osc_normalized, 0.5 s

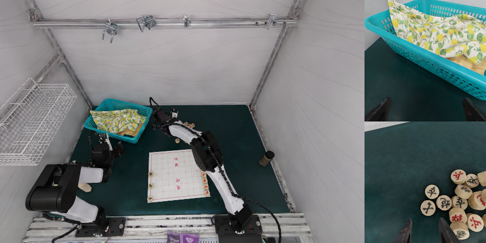R 517 -9 54, 65 -14 -75, -26 -97 -4, 35. L 376 330 79, 88 21 -42, 24 -97 1, 93. Camera -127 -52 872, 64 -1 -77, -2 -100 0

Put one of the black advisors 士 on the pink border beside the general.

[-0.018, -0.016, -0.163, -0.036, 0.059, 0.010, 0.27, 0.000, 0.000, 0.000, 0.000, 0.000, 0.000, -1.00]
